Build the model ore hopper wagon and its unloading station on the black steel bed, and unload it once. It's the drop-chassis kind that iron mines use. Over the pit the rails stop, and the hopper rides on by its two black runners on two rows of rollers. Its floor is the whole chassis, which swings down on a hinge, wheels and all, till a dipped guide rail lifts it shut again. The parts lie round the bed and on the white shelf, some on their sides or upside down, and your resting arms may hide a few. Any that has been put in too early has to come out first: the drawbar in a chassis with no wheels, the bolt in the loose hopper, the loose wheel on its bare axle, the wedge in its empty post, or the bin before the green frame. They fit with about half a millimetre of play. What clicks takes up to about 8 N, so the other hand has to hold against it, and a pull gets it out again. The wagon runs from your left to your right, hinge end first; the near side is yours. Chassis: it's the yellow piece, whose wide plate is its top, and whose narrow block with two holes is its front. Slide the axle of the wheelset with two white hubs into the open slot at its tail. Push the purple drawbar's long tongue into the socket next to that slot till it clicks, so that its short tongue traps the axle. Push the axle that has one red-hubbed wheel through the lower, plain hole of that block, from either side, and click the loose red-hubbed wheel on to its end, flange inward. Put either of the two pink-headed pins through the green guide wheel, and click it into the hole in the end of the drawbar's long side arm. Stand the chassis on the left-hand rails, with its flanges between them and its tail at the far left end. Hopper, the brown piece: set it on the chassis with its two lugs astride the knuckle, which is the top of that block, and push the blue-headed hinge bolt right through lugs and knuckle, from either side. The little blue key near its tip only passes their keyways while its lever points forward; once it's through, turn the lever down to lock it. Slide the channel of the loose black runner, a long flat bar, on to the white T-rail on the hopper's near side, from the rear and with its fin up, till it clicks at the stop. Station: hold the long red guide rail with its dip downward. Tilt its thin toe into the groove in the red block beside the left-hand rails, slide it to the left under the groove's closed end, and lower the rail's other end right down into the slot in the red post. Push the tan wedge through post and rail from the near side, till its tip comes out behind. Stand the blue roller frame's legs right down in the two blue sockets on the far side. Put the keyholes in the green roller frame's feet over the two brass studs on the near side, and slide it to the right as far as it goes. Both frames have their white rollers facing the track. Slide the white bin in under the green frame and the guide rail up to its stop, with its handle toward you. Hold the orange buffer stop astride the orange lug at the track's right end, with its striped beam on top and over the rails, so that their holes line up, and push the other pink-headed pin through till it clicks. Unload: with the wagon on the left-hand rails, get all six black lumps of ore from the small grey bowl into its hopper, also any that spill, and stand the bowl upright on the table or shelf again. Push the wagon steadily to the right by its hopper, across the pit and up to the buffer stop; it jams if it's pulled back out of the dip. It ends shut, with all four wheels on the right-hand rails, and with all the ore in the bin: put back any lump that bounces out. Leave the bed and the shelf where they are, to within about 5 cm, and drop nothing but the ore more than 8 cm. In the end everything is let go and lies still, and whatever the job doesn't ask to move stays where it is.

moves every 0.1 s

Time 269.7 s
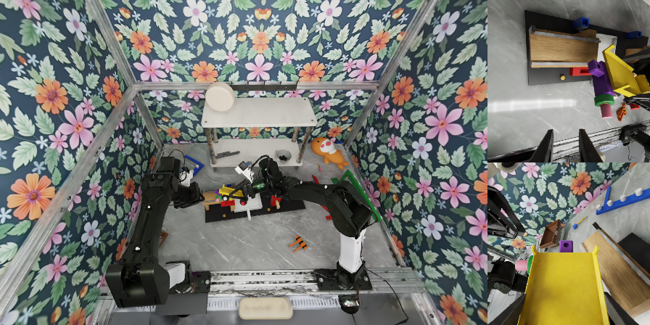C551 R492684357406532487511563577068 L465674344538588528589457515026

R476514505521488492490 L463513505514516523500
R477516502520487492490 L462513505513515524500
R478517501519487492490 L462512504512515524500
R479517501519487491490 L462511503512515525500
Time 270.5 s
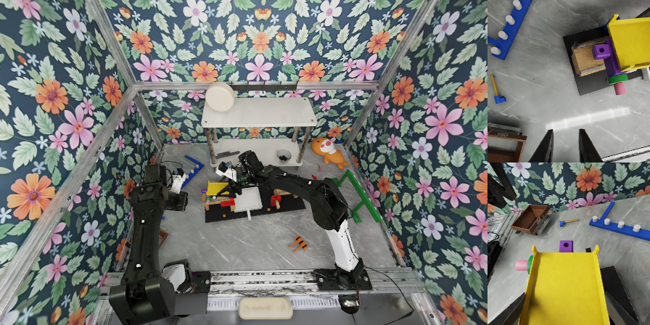C551 R478686363413547486496521598068 L449676342516590539598489484026

R480513500516489494490 L486508505502504510500
R481509498512491497490 L488507505501502508500
R483505497508493499490 L489507505501501507500
R483502497505494500490 L489507504501500506500
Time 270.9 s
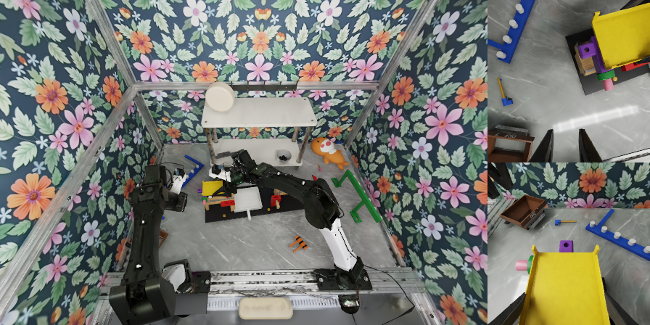C551 R473687364414550488489505599068 L448677342513591540598494481026

R487502497503495500490 L491506504500499505500
R491507496501496499490 L494504503500499503500
R494512494499497498490 L497502502
R494515494498497498490 L499502501
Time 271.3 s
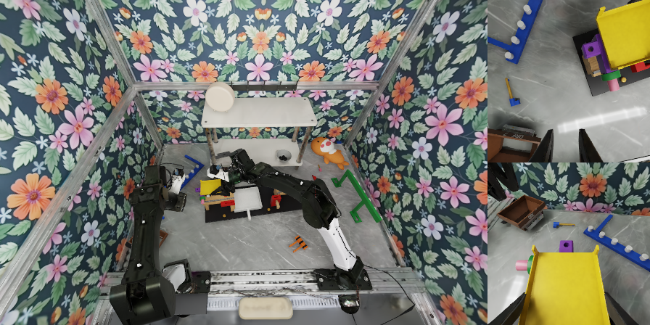C551 R471687365414549488487501599068 L446678343510591541598498481026

R493517494498497498490
R493518494498497499490
R493515494498498499490
R493511494
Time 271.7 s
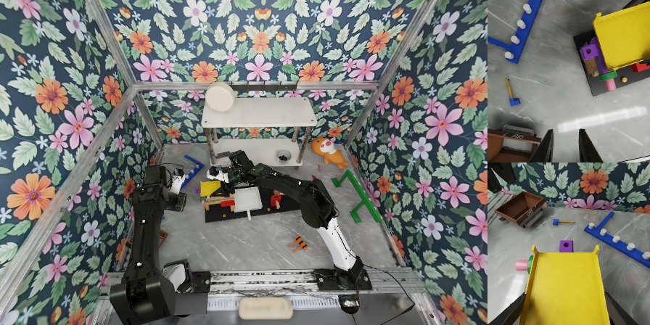C551 R471689365414550488486501599068 L446678343510591540598498481026

R494510494498498499490
R495511493498498499490
R496511493497498499490
R496511493497498499490
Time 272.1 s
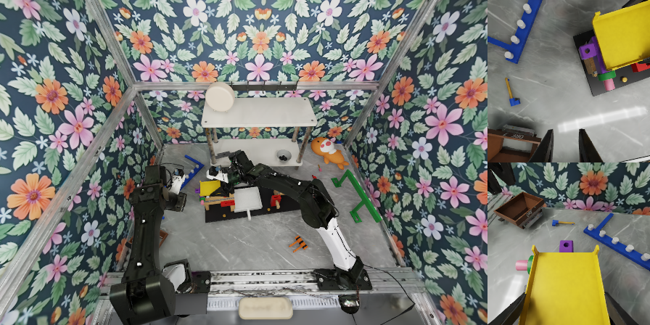C551 R470689365414549488486500599068 L446678343510591540598498481026

R496511493497498498490
R498509494497498499490
R499503497
R500497499
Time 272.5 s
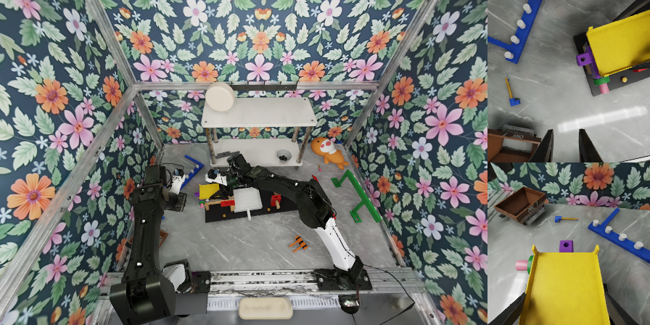C551 R469693363415551486485502599068 L446678343510591540598498481026

R501495499
R501495499
R501495500
R501495500
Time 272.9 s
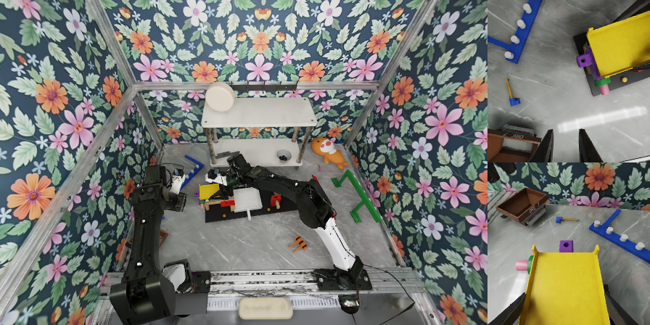C551 R469693363415550485484503599068 L445678343510591540598498482026

R501496501
R501496501
R500496501
R500496501
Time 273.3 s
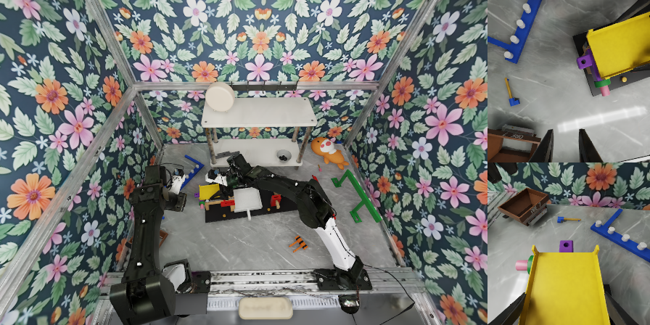C551 R469693363415550484484503599068 L446678343510591540598498481026

R500496501
R500497501
R500497500
R500498500
R501500503501501500490
R502503506
R502503506
R502504505
R502505504
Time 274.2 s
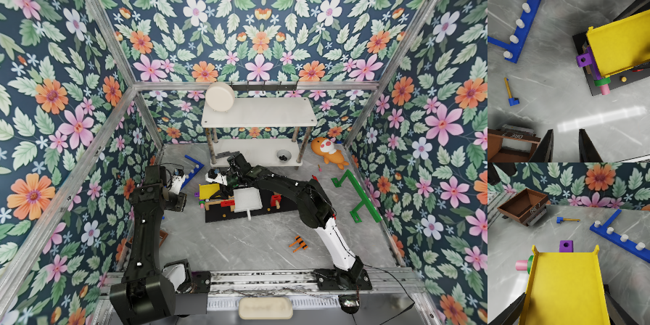C551 R469693363415550485484503599068 L446678343510591540598497481026

R501507504
R501508503
R498507501
R496507499
R496507500
R495508501
R495508502
R495507502
R495508502
R495509502
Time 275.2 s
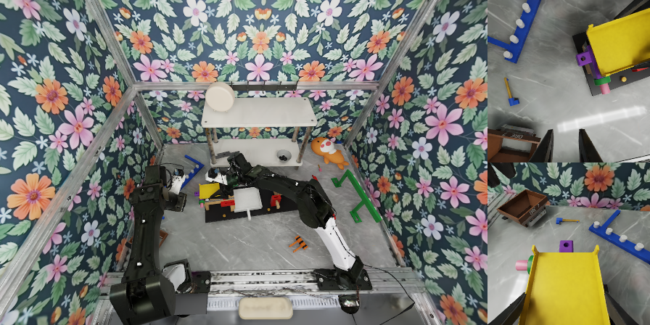C551 R469692363415550485485503599068 L446678343510591540598497481026

R495509502
R495509502
R496509501
R497507500
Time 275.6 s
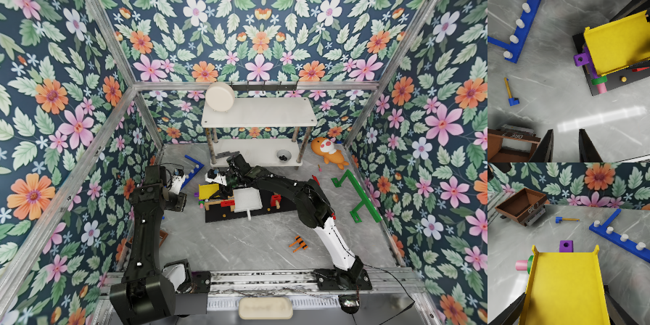C551 R468694363415550485484503599068 L446678343510591540598497481026

R498503501
hold
R501501502
R502501501
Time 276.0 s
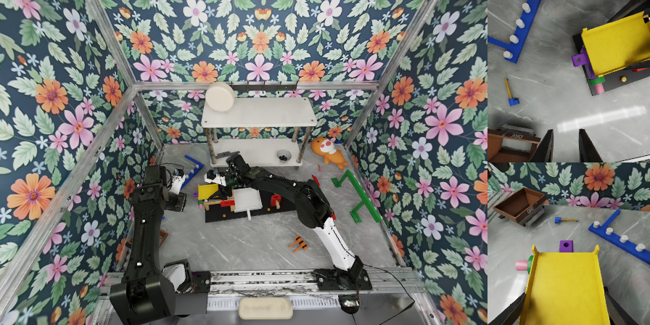C551 R468694364414550486485502599068 L446678343510591540598497481026

R502501501
R501501501
R502501501
R502501501
R501501500
R501501500
R501501500
R501501500500500499526
R501502500500500499526
R507499502500501499519
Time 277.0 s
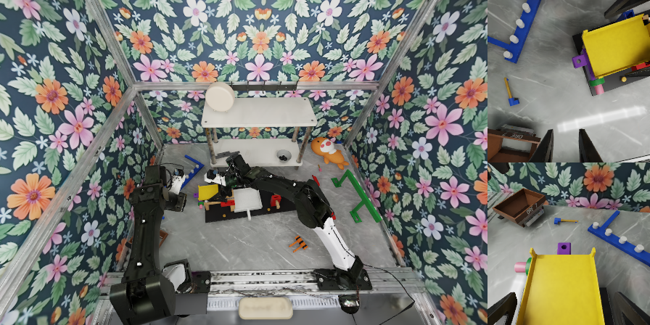C551 R467694364414549486485501599092 L446678343510591540598497481026

R513498504
R517496503
R519493502
R523486501
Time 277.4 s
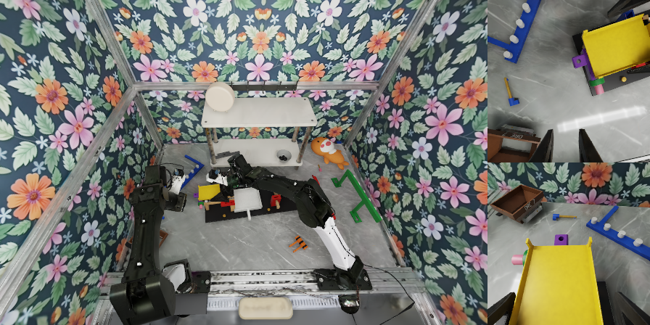C551 R470695365415550487486502599092 L446678343510591540598497481026

R524481498500498500500
R524482494499497500500
R519486492498496500500
R522488492498497499500
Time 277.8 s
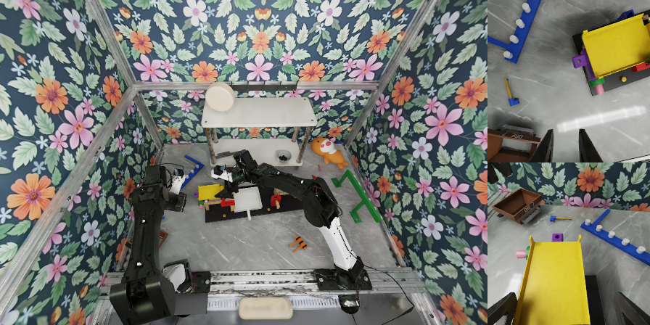C551 R475690367414549489487500599092 L446678343510591540598497481026

R526488494497497498500
R523490493497498498500
R517490493498498499500
R511495490497497499500
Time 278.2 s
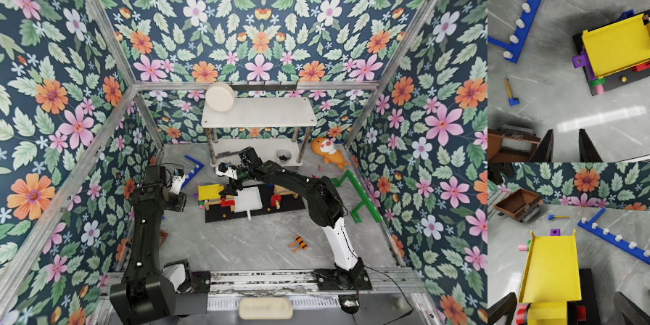C551 R479688369414549490489499599092 L446678343510591540598497481026

R507498489497496499500
R507499489497496499500
R506500489497497498500
R505499490497497498500
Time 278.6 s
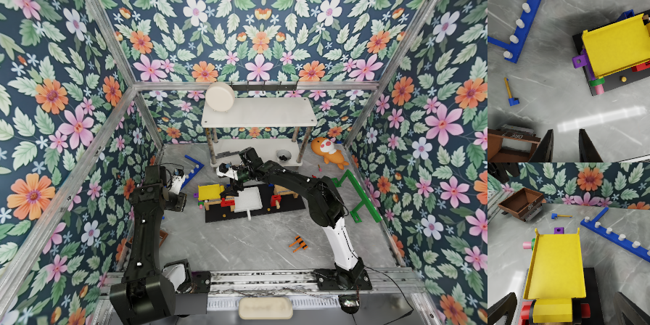C551 R480688368414550488487501599092 L446678343510591540598497481026

R504498493
R503497496
R501497499
hold
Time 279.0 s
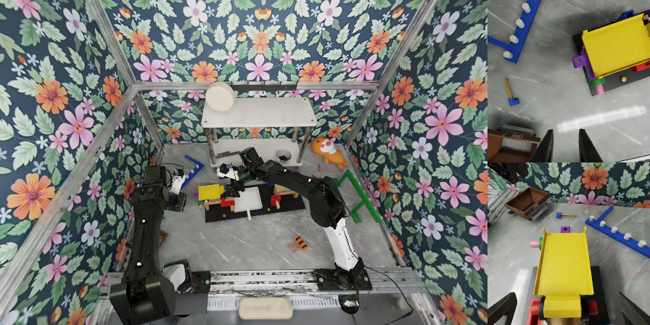C551 R481687366415550486485503599092 L446678343510591540598497481026

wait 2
R499499502
R499499502
R499499502
R498499501
R499499501
R499499502
R499499502 L493504498500492500485
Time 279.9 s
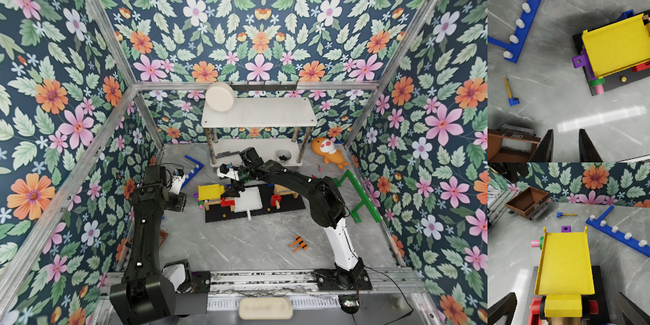C551 R481687366415551485485503599092 L446678343510591540598497482023

R499499502 L487509496499484500485
L481513494499477500491
L477513494500474501500
L474511495501472502500
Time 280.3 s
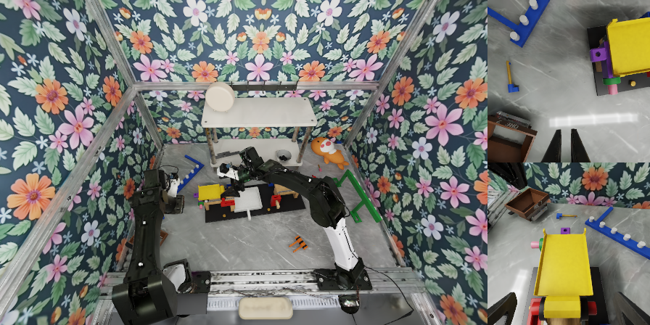C551 R481687366415550486485502599092 L442683341504592538600495501012

L473510496502471502500
L473510496502471502500
L473510495502470502500
L474510495501471502500
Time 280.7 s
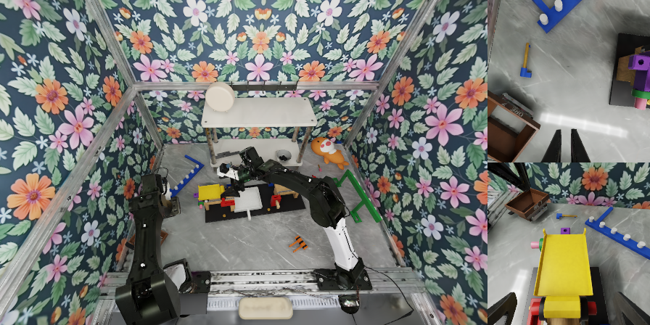C551 R481687366415550486485502599092 L435687339495593536596495528012

L475511494501472502500
R500502500 L476511494501473502500
L476512492500473502500
L476512492500473502500
